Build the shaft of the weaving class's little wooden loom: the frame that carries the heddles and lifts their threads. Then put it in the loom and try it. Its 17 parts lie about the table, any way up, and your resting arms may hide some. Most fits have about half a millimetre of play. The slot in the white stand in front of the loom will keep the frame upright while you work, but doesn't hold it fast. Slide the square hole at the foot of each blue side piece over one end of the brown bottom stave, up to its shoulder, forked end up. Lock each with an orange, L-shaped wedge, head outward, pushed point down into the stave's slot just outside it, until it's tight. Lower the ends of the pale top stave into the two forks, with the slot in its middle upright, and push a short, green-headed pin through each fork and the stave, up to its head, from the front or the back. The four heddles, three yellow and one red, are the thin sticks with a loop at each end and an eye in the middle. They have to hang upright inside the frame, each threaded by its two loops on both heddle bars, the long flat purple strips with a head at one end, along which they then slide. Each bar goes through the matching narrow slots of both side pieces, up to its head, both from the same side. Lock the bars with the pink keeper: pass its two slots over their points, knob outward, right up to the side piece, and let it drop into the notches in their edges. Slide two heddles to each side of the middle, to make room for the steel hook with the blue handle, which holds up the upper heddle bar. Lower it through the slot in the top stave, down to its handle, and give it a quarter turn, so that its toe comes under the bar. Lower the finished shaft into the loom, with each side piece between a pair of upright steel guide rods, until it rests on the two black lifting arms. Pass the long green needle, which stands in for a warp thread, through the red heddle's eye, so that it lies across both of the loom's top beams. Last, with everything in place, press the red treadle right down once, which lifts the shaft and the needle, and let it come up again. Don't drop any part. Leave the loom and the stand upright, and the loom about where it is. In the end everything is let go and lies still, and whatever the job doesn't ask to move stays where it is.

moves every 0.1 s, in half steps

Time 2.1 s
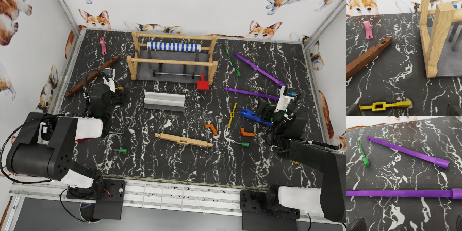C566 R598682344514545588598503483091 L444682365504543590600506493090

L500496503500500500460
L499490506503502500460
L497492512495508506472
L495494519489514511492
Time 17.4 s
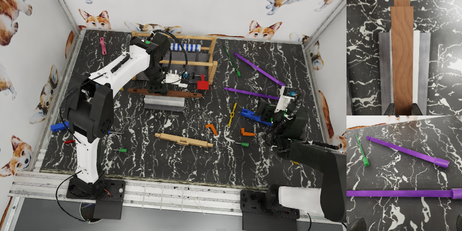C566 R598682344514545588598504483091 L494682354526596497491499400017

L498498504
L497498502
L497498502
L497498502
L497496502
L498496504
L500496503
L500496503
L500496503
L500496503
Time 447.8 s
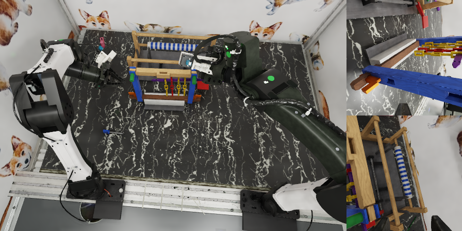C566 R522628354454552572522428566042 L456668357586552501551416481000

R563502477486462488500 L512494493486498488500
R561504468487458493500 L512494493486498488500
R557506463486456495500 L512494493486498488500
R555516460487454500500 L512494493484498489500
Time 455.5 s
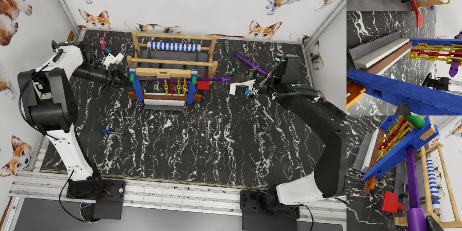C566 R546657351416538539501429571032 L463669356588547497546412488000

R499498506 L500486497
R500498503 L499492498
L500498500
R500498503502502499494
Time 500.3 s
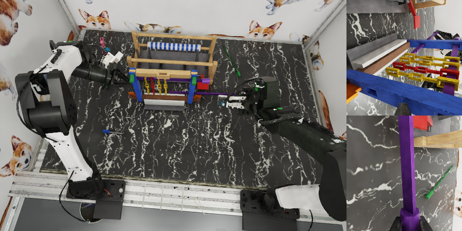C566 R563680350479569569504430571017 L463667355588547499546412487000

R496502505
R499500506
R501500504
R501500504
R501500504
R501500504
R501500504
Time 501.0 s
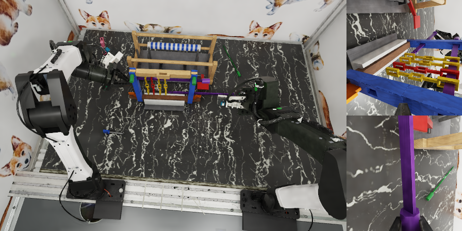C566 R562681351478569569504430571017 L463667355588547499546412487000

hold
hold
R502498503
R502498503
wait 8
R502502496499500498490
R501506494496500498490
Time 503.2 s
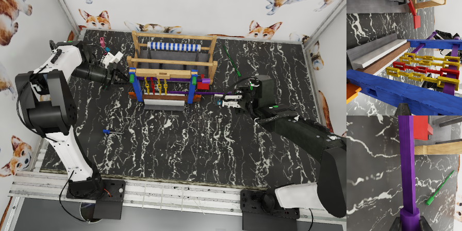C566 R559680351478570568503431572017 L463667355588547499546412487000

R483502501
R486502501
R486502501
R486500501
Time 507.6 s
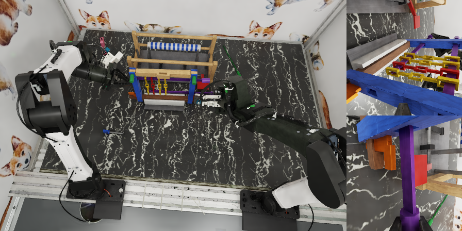C566 R541681352477569569504430571017 L463667355588547499546412487000

R486502498
R489500499
R489500499
R489500499
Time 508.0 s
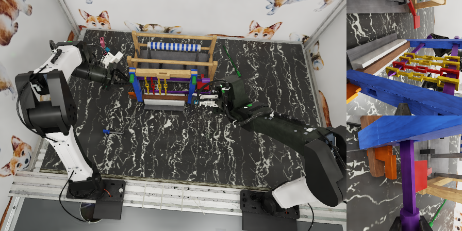C566 R539681352477569569504430571017 L463667355588547499546412487000

R489500499
R486500498
R486500498
R490500497
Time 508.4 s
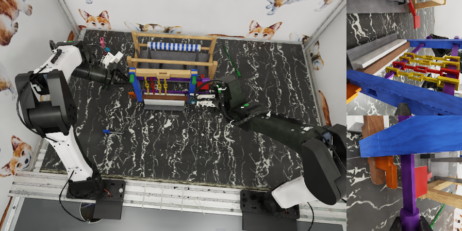C566 R537681352477569569504430571017 L463667355588547499546412487000

R496500498
hold
hold
hold
hold
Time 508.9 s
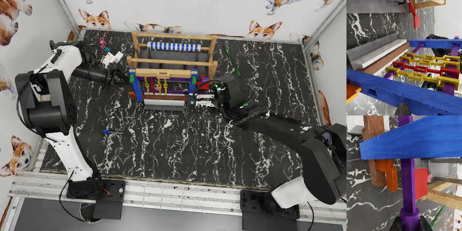C566 R536681352478569569504430571017 L463667355588547499546412487000

hold
hold
hold
hold
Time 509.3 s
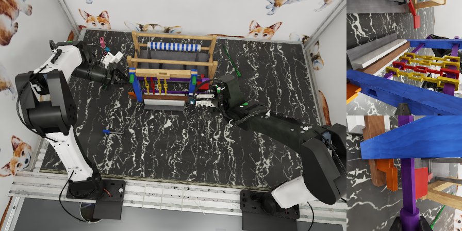C566 R536681352478570568504431572017 L463667355588547499546412487000

R498498501501500502490
R498496504
R495496504
R494496505504500502490
R488494507
R483492508507500502490
R481496505504500502490
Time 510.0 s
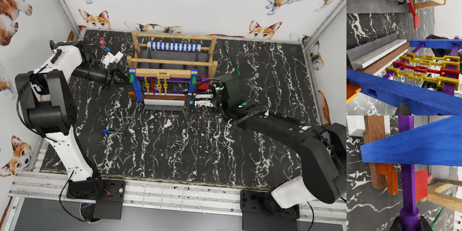C566 R535681352478569568503430572017 L463667355588547499546412487000

R481500502501500502490
R486502501
R486502501
R486500501
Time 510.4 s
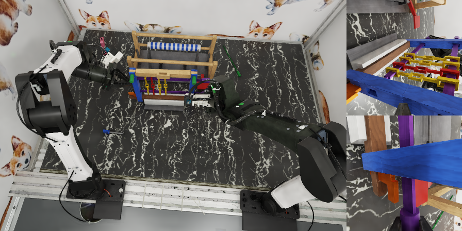C566 R533681352477569568504430572017 L463667355588547499546412487000

R486500501
R486500501
R483498501501498502490
R487498500
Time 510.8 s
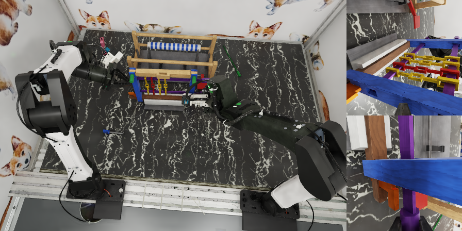C566 R531681352477569569504430572017 L463667355588547499546412487000

R490498500
R493498501
R493498501
R493498501
R493498501
R494498499
R496500501
R496500501
R496498501
R496498501
R496498501
R496500501
R496498501
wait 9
R497500500500498500530 L497504502
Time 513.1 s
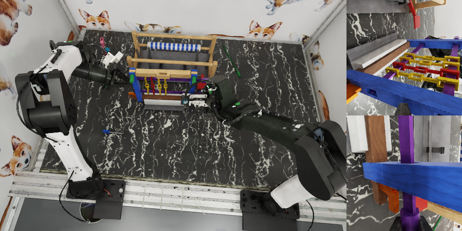C566 R530681353477569569504430571019 L463667355588547499546412487000

R497500500500498500530 L492508503500500503500
R504500495500500500524 L482510503
R517508487496502495500 L476510501
R526510478495504494500 L457510500498502504500
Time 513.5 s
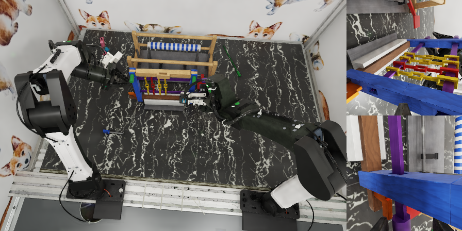C566 R528679353474567570504429570045 L462667356588547499546412486000

R528508471494504492500 L443512501496502505500
R531504465494504492500 L433514522503500510540
R533500461493506491500 L431514538512502516540
R535504463491506492500 L439514545516502518526
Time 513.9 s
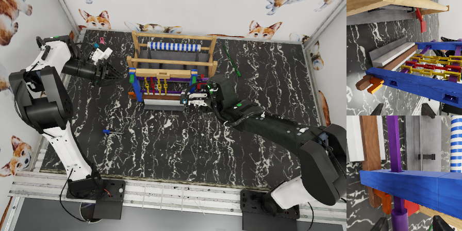C566 R528676352473565571505428569045 L452667361586550503550415482039

R539508462490504490500 L451524548519502518500
R543512464488500491500 L462536545518498516500
R546514464488498491500 L464546551518498516500
R547510466488496491500 L461550561522496518500
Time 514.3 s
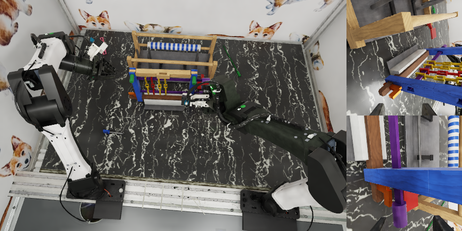C566 R529673349471565570504428569045 L447669367583555508555421474039

R548504473494494495539 L452554572526494520500
R550498479496490498539 L449558580530492522500
R546496484499490498521 L449554580532494521500
R548488490503488500500 L445554583533494523500
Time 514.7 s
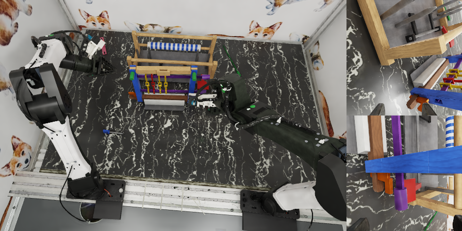C566 R533671348466565568503428569084 L442676376578560518562430465039

R549484492505486504500 L443552587537492525500
R548484493507486502500 L444548581534492524500
R549476495512484506500 L441546584536492523500
R548476490515478506500 L438550586537490525500
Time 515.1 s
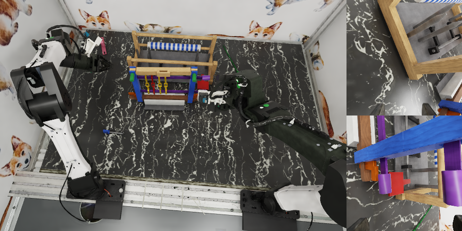C566 R539666350459558570503424565084 L436681386572563529569442457039

R545484486512478506500 L441546581533490523500
R543482490515474506500 L438540586537490525500
R534480491519470508500 L435538589540490525500
R524488489518474507500 L443530577532490521500
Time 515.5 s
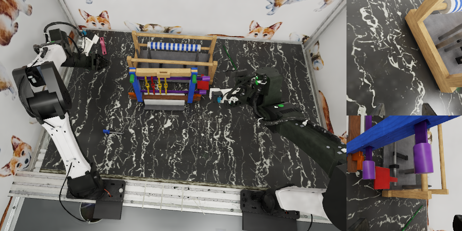C566 R546661352448549570502418558084 L429687396565564541575455451039

R517498489518472507500 L440526577534488521500
R511504494520468510500 L439518581536488523500
R506504501524466512500 L437516585538488523500
R506512505526466510500 L434520582538488523500
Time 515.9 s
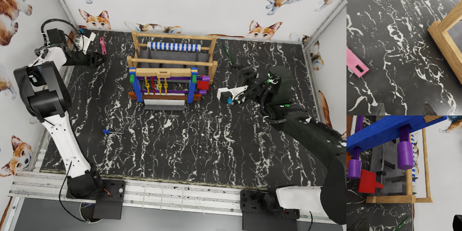C566 R547657355436535568500411546084 L423689404558562552580469448039

R498514501527464512500 L438516576537486522500
R493510498530462512500 L440508572536486520500
R490510497533462510500 L442504568533488520500
R489508499535462509500 L445506563532488518500
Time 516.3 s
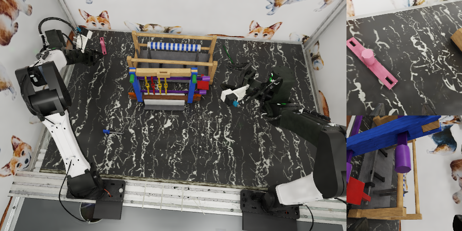C566 R545657357422520559500405532084 L417691412552558562583482448039

R488514491536462507500 L447506559529488518500
R490516490536464507500 L449502558529488518500
R494520482538464506500 L453500554528488516500
R494524476536464505500 L456500552525488513500
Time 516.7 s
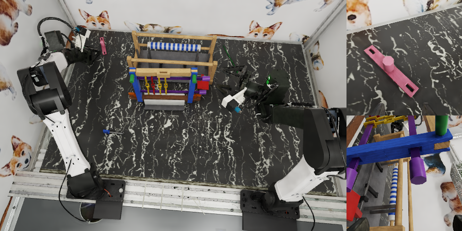C566 R542661356411507545500401515084 L413692417547555569586492449039

R500530474534470501500 L477498546521492511500
R503530478530478499500 L492494542519496508500
R507524482522486498500 L500492536515498506500
R503520488512492499500 L498492530512496506500
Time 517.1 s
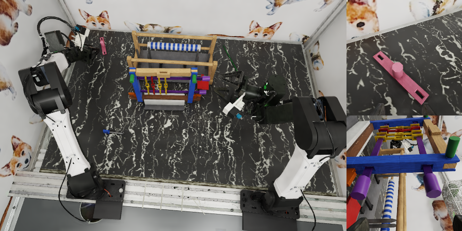C566 R540664353405500532500400500084 L412692420545552572586496449039

R499518493 L495496526511496504500
R498522497497500500500 L494500522508496504500
R499528498492502499500 L493502521508496504500
R495532496489502499500 L492502519508496504500
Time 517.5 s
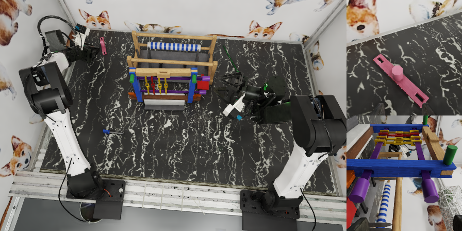C566 R540664352404498529500400495084 L412691420545552573586496449039

R492532496489500499500 L492502519508496504500
R493532498489502499500 L492502519508496504500
R498532501487504500500 L492502519508496504500
R504528502487504500500 L492502519508496504500
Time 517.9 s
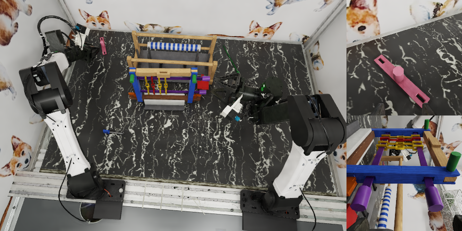C566 R538665351404498527501400495084 L412691421544551573586497450039

R505526504487506500500 L493502518505496504500
R505526504486506498500 L495500514
R507524502486506498500 L496498508
R507526502486506498500 L498496504
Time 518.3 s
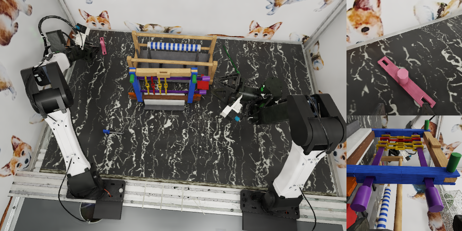C566 R538665351404498527501400494084 L412692422543551575587499451039

R507526502486506498500 L498498504
R507526502484506499500
R508526504484506499500
R507526502484506499500
R505526504484506499500
R505526504486506498500
R508526504484506499500
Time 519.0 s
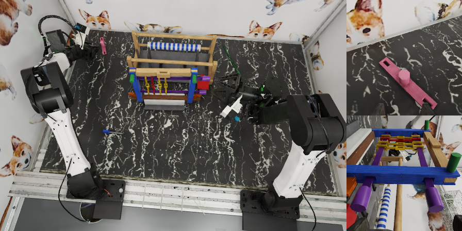C566 R538665351404498527501400494084 L411692423543551575587499451040

R508526504484506499500
R508526504484506499500
R508526504484506499500
R508526504484506499500
R506524505486506498500
R505522504487506500500
R507516502492506499500
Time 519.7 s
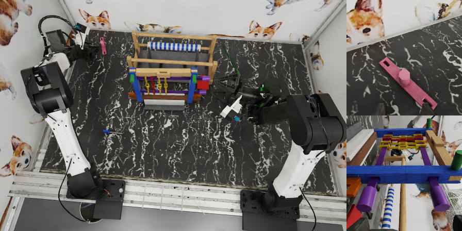C566 R538667351404499527500400498084 L411692423543551575587500451039

R506512501494506499500
R506512501494504499500
R506510501494504499500
R506510501494504499500
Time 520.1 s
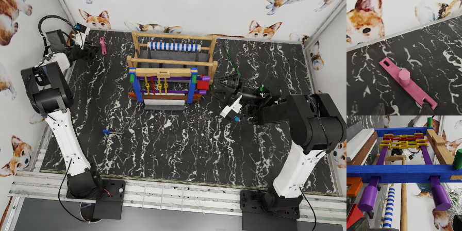C566 R538667351404499528500400499084 L411692423543551575587500451040

R506510501
R506508501
R504508499
R504508499
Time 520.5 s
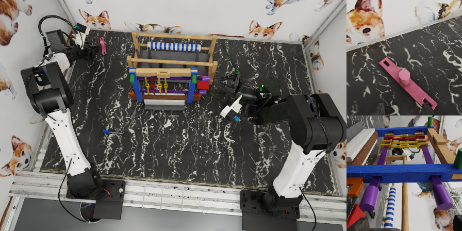C566 R538668352404500528500400500084 L411692423543551575587500451040

R504506499
R504506499
R504506499
R504506499
R504506499
R503506498
R502504499
hold
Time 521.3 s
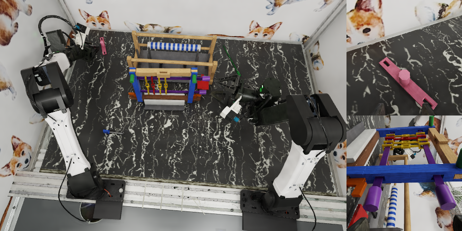C566 R538668351404500529500400501084 L411692423543551575587500451040

hold
hold
L502504506
L506508511
L513514520
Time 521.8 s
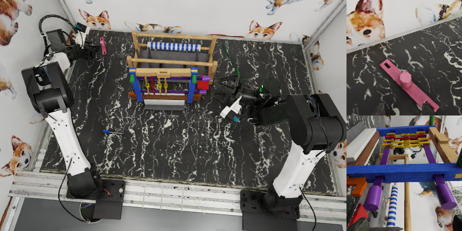C566 R538669351404500529500400501084 L412692424543550575587500451040

L517522525
L518524526
L514524522496498498500
L511520517
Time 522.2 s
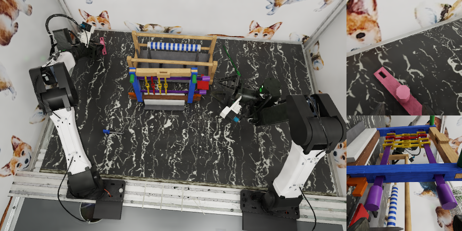C566 R538669351404500529500400501084 L415695429543550575587500450040

L507516512
L506514511
L505514509
L506514511497500500500
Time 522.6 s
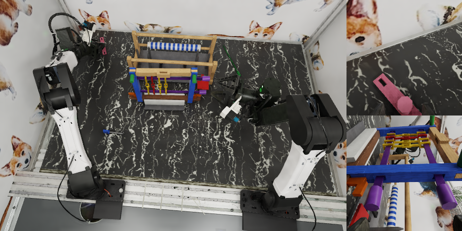C566 R538669351404500529500400501084 L416695432543549576587501451040

L506516508
L504516502
L503514498
L501512494496498498495
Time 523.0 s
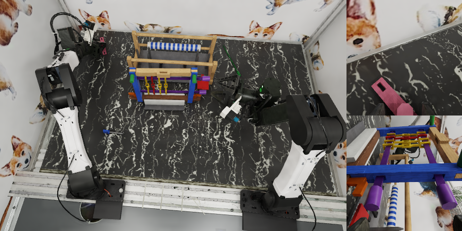C566 R538669351404500529500400501084 L417696433543549576587501450039

L499510496496498498495
L501510494
L501510494
L501510494
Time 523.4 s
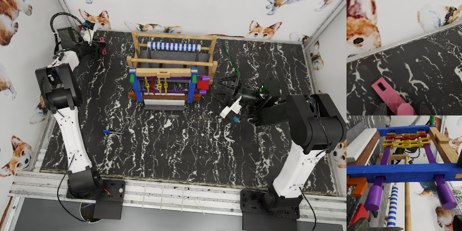C566 R538669351404500529500400501084 L417696433543549576587500451035

L501510494
L501510494497500500494
L501510494497500500494
L501508494
L501508494
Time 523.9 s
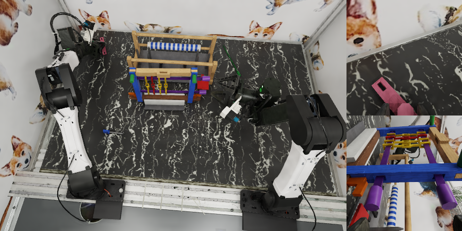C566 R538669351404500529500400501084 L417696433543549576587500451030

L501508494
L501508494
L501510494497500500494
L501508494497500500494
L500506497
L500504497
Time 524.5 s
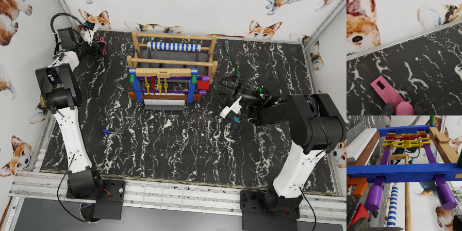C566 R538669351404500529500400501084 L417697433543549576587500451024

L500504497
L500504497
L500504497498500501475
L500504497498500501475
L500504497498500501486
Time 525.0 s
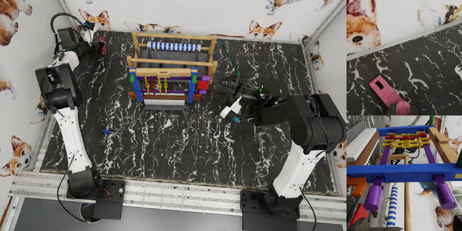C566 R538669351404500529500400501084 L417697433543549576587500451014

L500504497498500501486
L500504497498500501486
L500504497
L500504497
L500504497
L500504497
L500504497
L500504497
L500504497
L500504497
L500480500503500500490
L500458503506500501490
L497448502
L498440501
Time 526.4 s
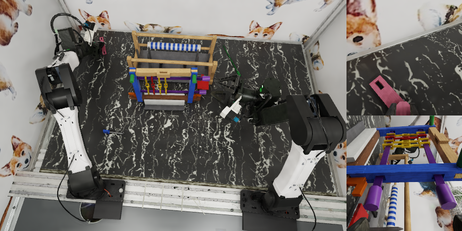C566 R538669351404500529500400501084 L417697432542549576587500451014

L498430501
L497418502506500501490
L500404500506500498490
L503390500506500495490
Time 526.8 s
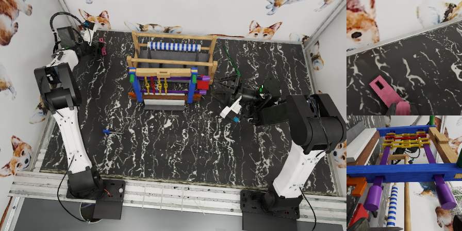C566 R538669351404500529500400501084 L417696431542552574588497452014

L510388490502496486490
L517392477494492476490
L524394466490486467490
L529392462485484461490
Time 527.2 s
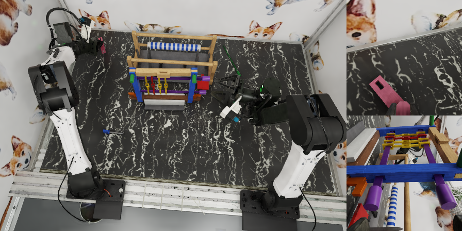C566 R538669351404500529500400501084 L419689426543555572589486458014

L529390459485482458490
L528390458484480457490
L529394452483478455490
L530398451483478455490
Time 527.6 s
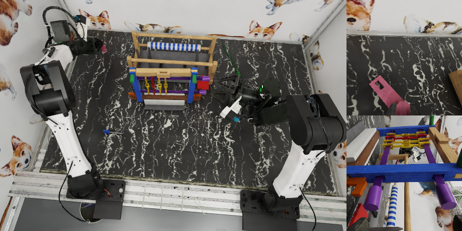C566 R538669351404500529500400501084 L422681418544557570589465472014

L532406447482476454490
L534410446482476454490
L533416444482476454490
L533418444480476455490
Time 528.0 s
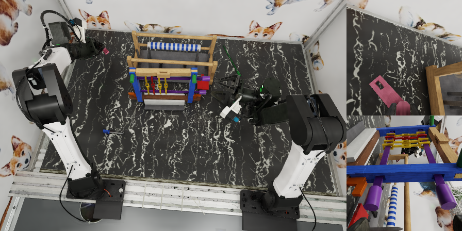C566 R538669351404500529500400501084 L426676408545559567583446492014

L533420441480476455490
L533424439480476455490
L534430436480476455490
L531434435480476455490
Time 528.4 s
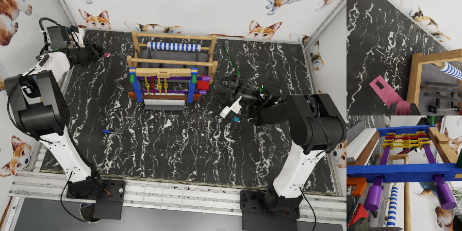C566 R538669351404500529500400501084 L430673396546560565572431513014

L532440434478474456490
L532444434478474456490
L534448433478474456490
L534450433477474457490
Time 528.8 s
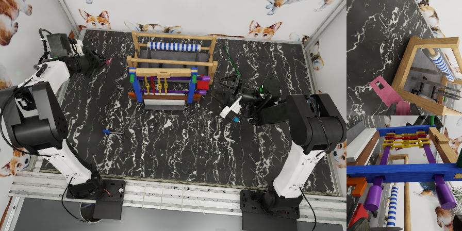C566 R538669351404500529500400501084 L434671384548562562555424533014

L533456431477472457490
L533460431477472457490
L533466429475472458490
L532468430477470460490
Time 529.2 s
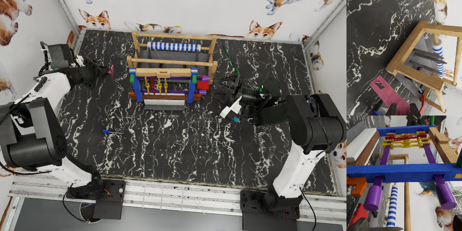C566 R538669351404500529500400501084 L439671371549564560536423553014

L530474431475470461490
L525478438477470464490
L517478459484476472490
L514480466487478477490
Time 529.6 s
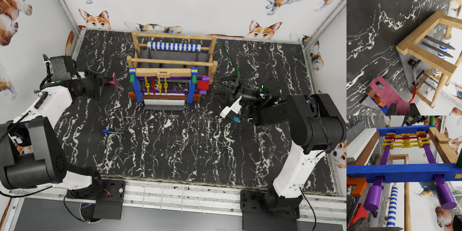C566 R538669351404500529500400501084 L442672360550565558517428567014

L515480473490482480490
L515480473492482481490
L511476481495484484490
L506476488497488487490
